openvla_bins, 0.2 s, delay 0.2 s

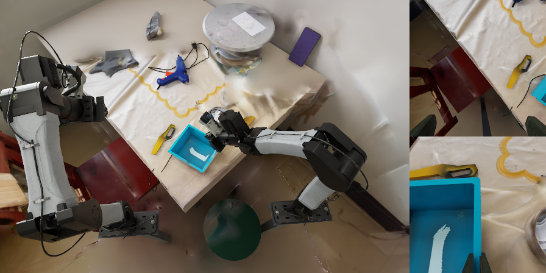R 12 -1 895, -62 -4 78, 55 -73 41, 7. L -341 -72 672, -2 -2 100, 100 -6 2, 92. Camera 870, -2 -47 -88

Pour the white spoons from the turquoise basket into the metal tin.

129 128 128 127 128 128 0 128 128 128 128 128 128 255
